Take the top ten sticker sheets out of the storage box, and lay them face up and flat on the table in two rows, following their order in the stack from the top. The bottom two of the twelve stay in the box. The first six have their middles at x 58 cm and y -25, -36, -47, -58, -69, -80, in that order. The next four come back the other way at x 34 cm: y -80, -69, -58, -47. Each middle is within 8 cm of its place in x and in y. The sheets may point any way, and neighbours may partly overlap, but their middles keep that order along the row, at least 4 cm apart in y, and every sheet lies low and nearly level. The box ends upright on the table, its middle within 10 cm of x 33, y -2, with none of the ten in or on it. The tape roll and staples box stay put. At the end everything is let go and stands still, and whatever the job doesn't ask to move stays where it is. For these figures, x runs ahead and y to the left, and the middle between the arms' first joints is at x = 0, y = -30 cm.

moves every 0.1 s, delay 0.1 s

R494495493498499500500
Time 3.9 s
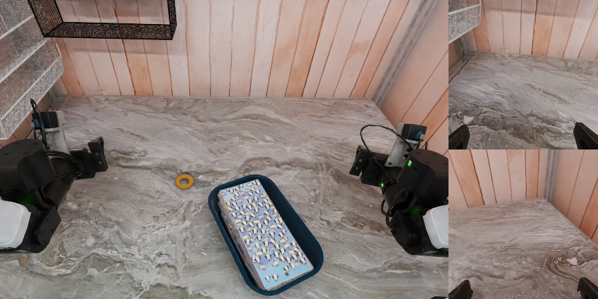C545 R593606359523521595597501476091 L419602357488519598599495513092

R489490486496497501500
R479481473491495502500
R470478464486493503500
R460491458472487504491
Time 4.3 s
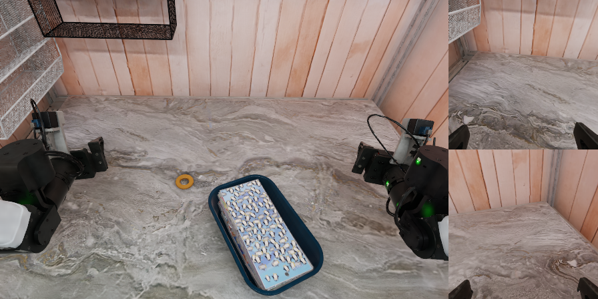C545 R588597354519519596598502480091 L419602357488519598599495513092

R457508456459483505491
R458527462447480505485
R456539462441476506489
R456545461439474506484
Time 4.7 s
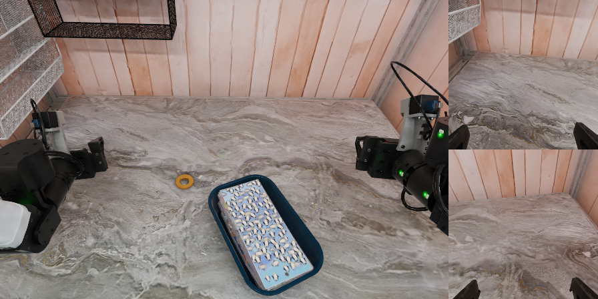C545 R576588347503541591600502496076 L419602357488519598599495513092

R457544459442473507489
R456537458445472507484
R456525458449471508489
R456515461453471509484
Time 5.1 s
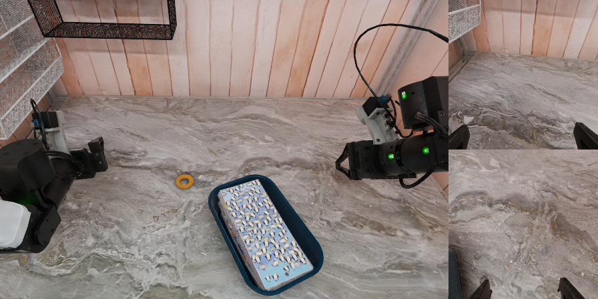C545 R564599340481582553598512517056 L419602357488519598599495513092

R458512461454472509489
R464509461459475509488
R469505463463478508493
R477500467472483507494
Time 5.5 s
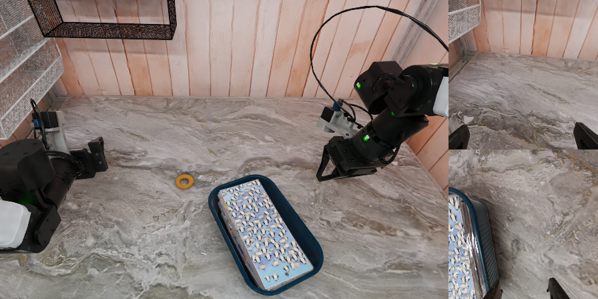C545 R552604335467594509590529532039 L419602357488519598599495513092

R482496471477486506500
R489494477485491504500
R493493482490494503500
R496494486493497502500
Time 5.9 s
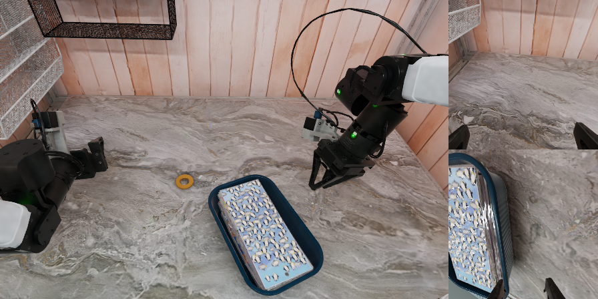C545 R548606331464592488585538536035 L419602357488519598599495513092

R496494488494497502500
R497494490495498502500
R497494491495498502500
R497495492496498501500
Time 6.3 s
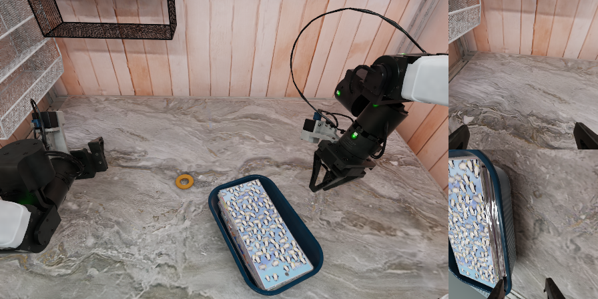C545 R548605329463592486584539536035 L419602357488519598599495513092

R498497494497499501500
R499499496
hold
hold
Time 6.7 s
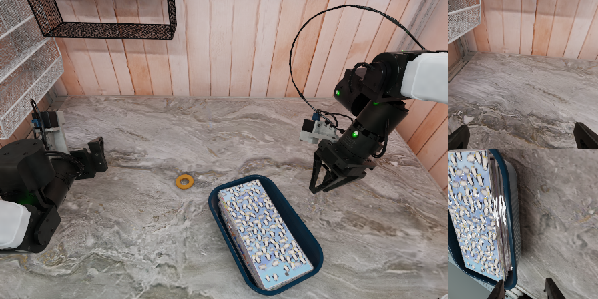C545 R547604327462591482583542536035 L419602357488519598599495513092

hold
hold
hold
R496505500501500500486
R491510498501499500486
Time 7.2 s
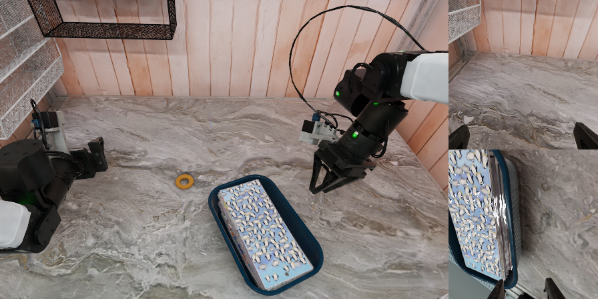C545 R547604327462591482583542536032 L419602357488519598599495513092

R485518495501499500492
R481524492
R480528492
R480529495
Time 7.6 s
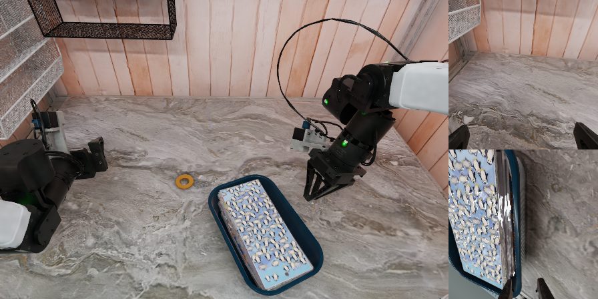C545 R543608325463591480582542539021 L419602357488519598599495513092

R484527498502503500500
R487526500502503500500
R491521502502503500500
R493519502501503500500
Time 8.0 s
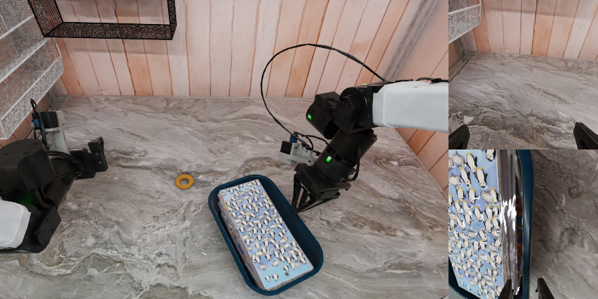C545 R538615323463591481582541540021 L419602357488519598599495513092

R496513501501503500500
R498509501
R499507500500502500479
R499507499500502500479
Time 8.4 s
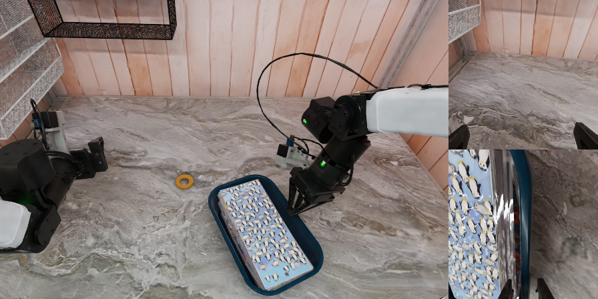C545 R537618323463591482582541540015 L419602357488519598599495513092

R500507498499502499492
R500506498499502499493
R500506498499501499493
R500506498
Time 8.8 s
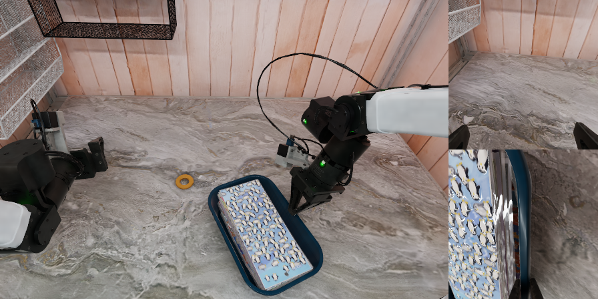C545 R536618323463591482582541539008 L419602357488519598599495513092

R501506498
R501506498
R501506498
R501506498
R501506498
R501506498
R501506498
R501506498
R501506498
R501502498
R501498498
R498496501500495499493
R495493505500489499493
R489493510500479499493
R486493513500472499492
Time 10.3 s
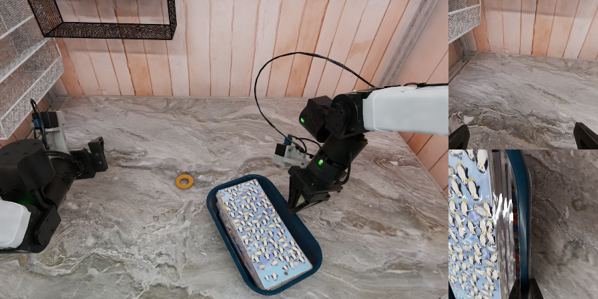C545 R535618325464591480581541542008 L419602357488519598599495513092

R483493513500467499492
R483493511500464500492
R483493509500463500492
R484493507500463500492
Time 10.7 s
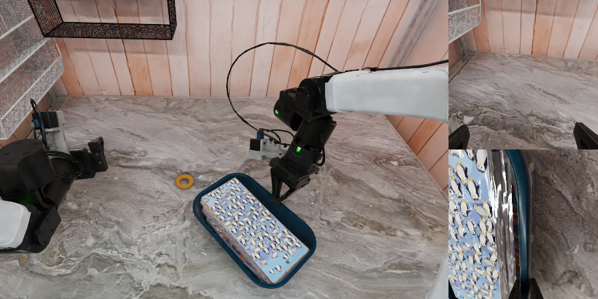C545 R528618330471591470566542563008 L419602357488519598599495513092

R487496504500467500492
R489498502500470500492
R496501500500479499492
R501504500501486499493
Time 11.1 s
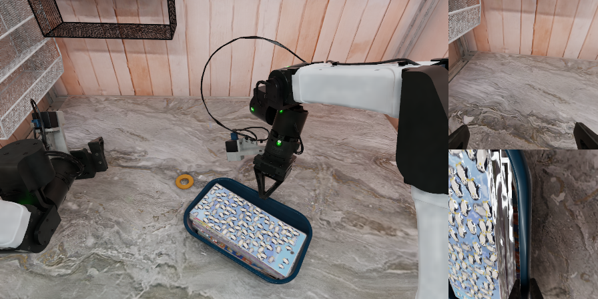C545 R522618332480591463545542579008 L419602357488519598599495513092

R504505500501492499492
R505506501501494499493
R505506502501494499517
R505506502501494499517
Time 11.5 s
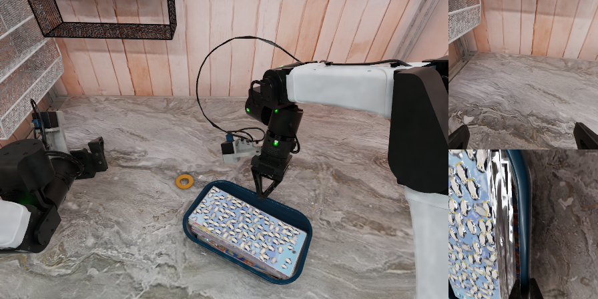C545 R521618332482590462541543581009 L419602357488519598599495513092

R505506501501495499514
R506504500500496498500
R506502499500497498500
R505501499
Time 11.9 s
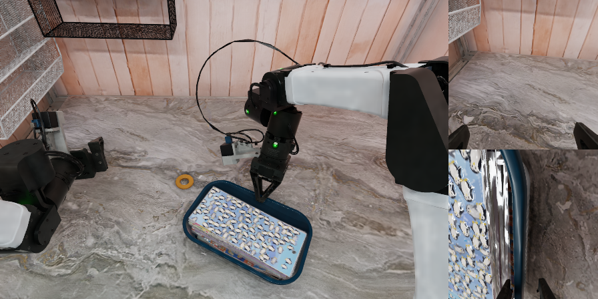C545 R521619332482591462538542583023 L419602357488519598599495513092

R504500499
R503500498
R502499498
R502499498
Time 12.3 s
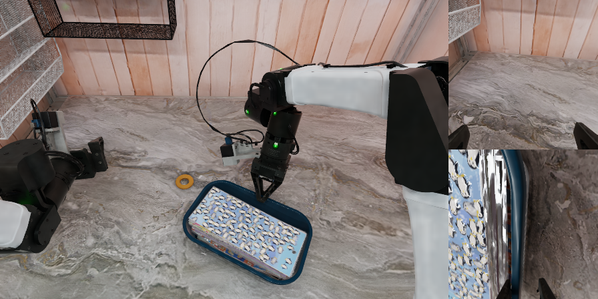C545 R522620333484591463536541584023 L419602357488519598599495513092

R501499498
hold
hold
hold
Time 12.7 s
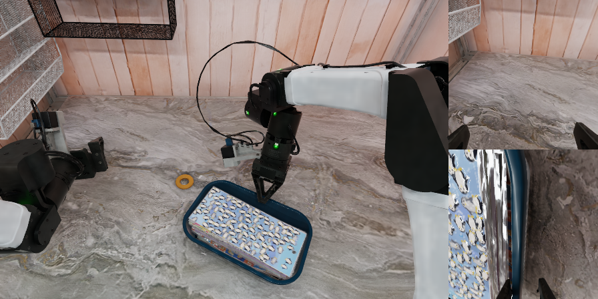C545 R522620332485591462537541583023 L419602357488519598599495513092

hold
R501491504
R502484507
R500474504506500498500
R499469500512500496500
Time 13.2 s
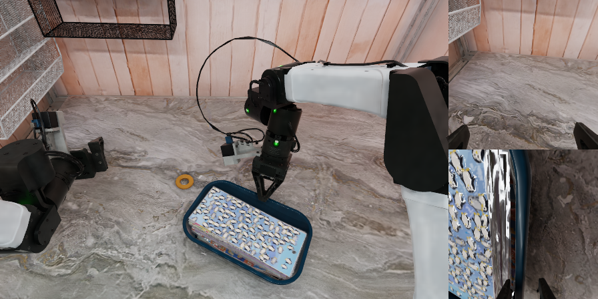C545 R522618333485591462537541583023 L419602357488519598599495513092

R495470484519500492500
R488466472527501490500
R480470459533501489500
R474477458538503489500
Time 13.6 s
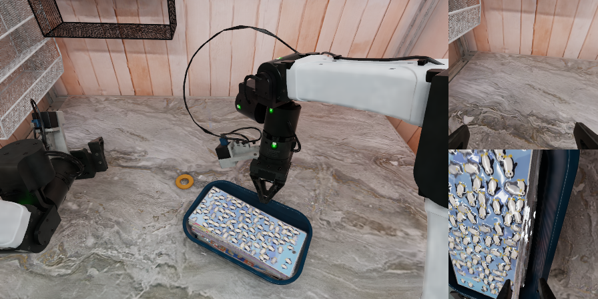C545 R521611325496597475536525590023 L419602357488519598599495513092

R475485462538506489500
R475489467538508491500
R481496481533510494506
R486502490529511497506
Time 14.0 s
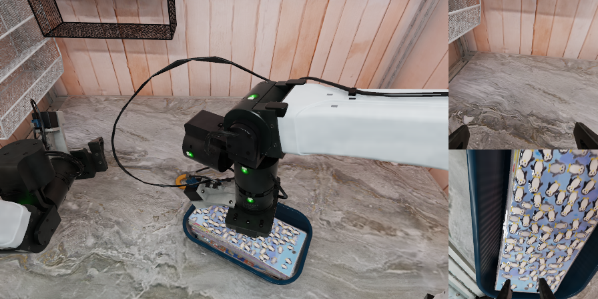C545 R513607305510599506529491595024 L419602357488519598599495513092

R493507504521511501500
R496510512515510504500
R496507514510508505500
R494502512508505506500
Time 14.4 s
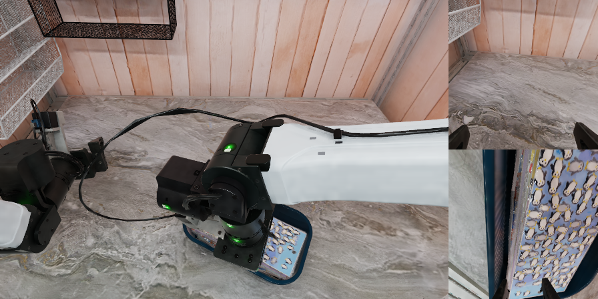C545 R512611302516596521532475591029 L419602357488519598599495513092

R493498510506504506500
R494498509505503505500
R496497508505503505500
R496497508505503504500
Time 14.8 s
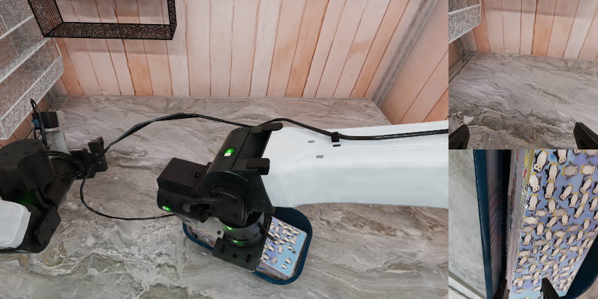C545 R511612303515596523534474590029 L419602357488519598599495513092

R497497506504503504500
R497496504503502503500
R498496503502501503500
R499496501
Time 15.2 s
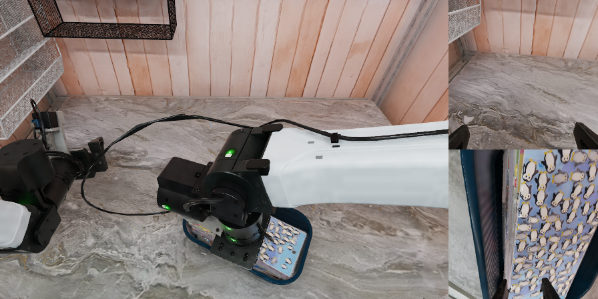C545 R510612304513596525537472588029 L419602357488519598599495513092

R500497500
hold
hold
hold
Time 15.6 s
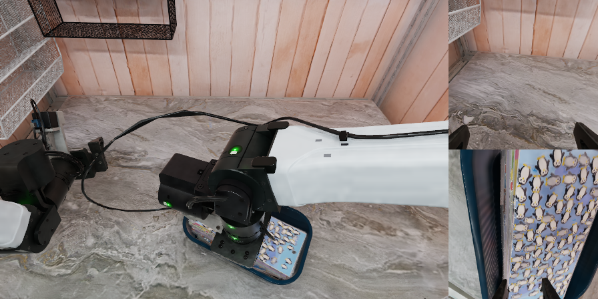C545 R510611305511596526538471588029 L419602357488519598599495513092

hold
R498507500499503499500
R496514501499506499500
R495521501499507499500
R495528502499507498500
R497527501499505498500
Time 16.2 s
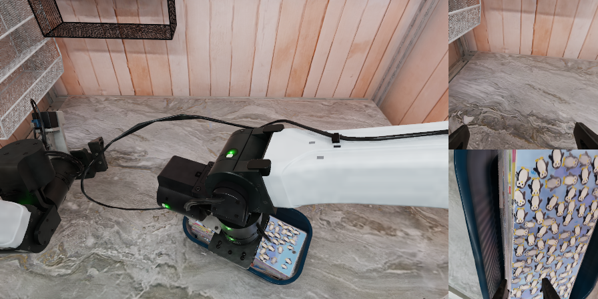C545 R510613305512596526542471586029 L419602357488519598599495513092

R498524501499503499500
R498516501
R497511501
R498508503
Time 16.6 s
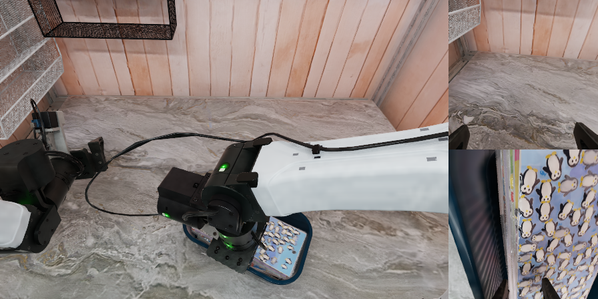C545 R509618305513596526544471585029 L419602357488519598599495513092

R501508504
R503508505
R503508505
R503508503498499497500
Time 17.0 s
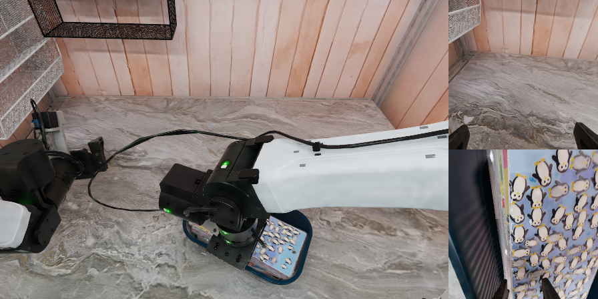C545 R509618307512596526546471584029 L419602357488519598599495513092

R501508501498498497500
R501507500494498500500
R500506499490498502500
R500506499490498502500
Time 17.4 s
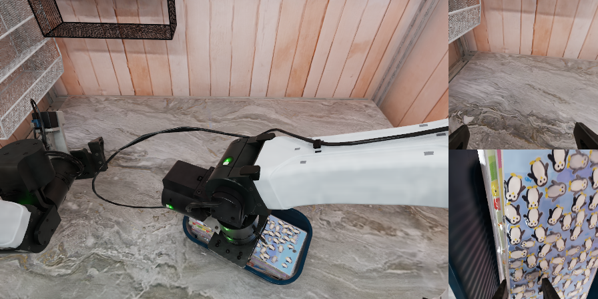C545 R510618307512596524547473584029 L419602357488519598599495513092

R500505498493497501500
R499505497495497500500
R499505497497497499500
R499505497497498499500
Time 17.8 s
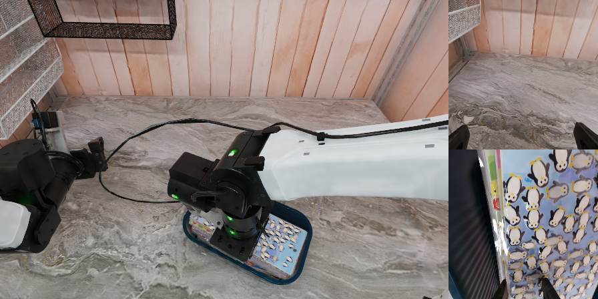C545 R510618308510597520547477585029 L419602357488519598599495513092

R499505497497498499500
R499505497497498499500
R499504497497499499500
R499504498
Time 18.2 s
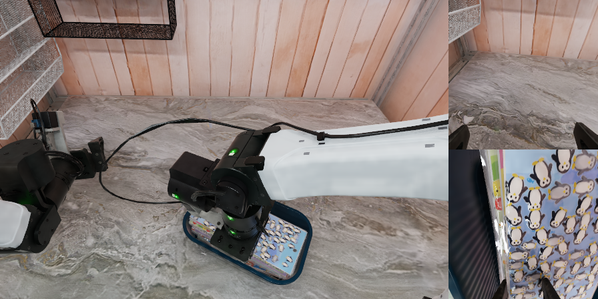C545 R510618308510598520546478586029 L419602357488519598599495513092

R499504498
R500504499
R500503499
R500503499
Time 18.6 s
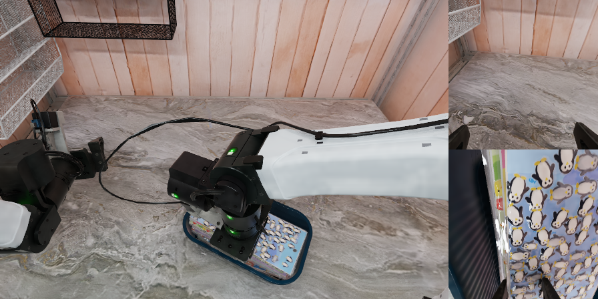C545 R510619308510598519546478586029 L419602357488519598599495513092

R500503499
R500503499
R500503499
R500503499
R500503499
R500503499
R499503497503500498494
R498503495506500496494
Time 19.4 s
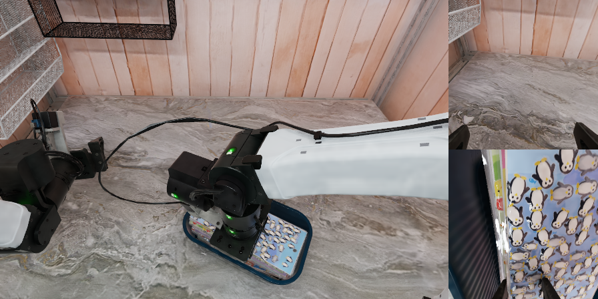C545 R510619308511598519546478586028 L419602357488519598599495513092

R498503495511500494489
R498503495514501492492
R499503496517502491491
R499503496519502490494
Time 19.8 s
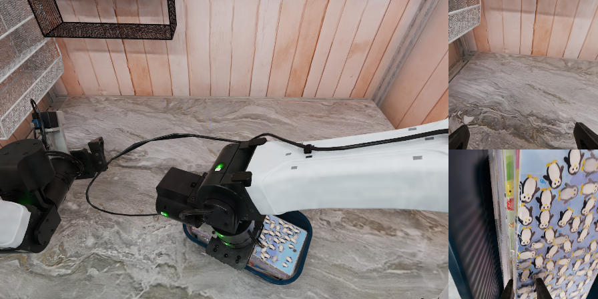C545 R509619307516594529542467584018 L419602357488519598599495513092

R500503497522503489493
R500503498525503488495
R501500499522503490500
R502497500519503493500
